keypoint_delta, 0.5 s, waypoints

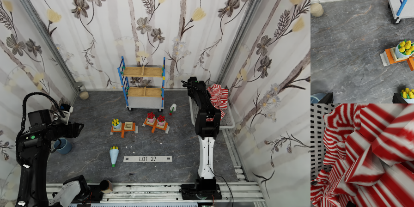R 363 741 618, 78 62 10, 61 -78 10, 9. L -407 640 382, 13 71 69, 99 -1 -17, 70. Camera 891, 0 77 63, 100 0 0

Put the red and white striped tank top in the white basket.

R497505502500498501490512500 L500500500505500500496500501
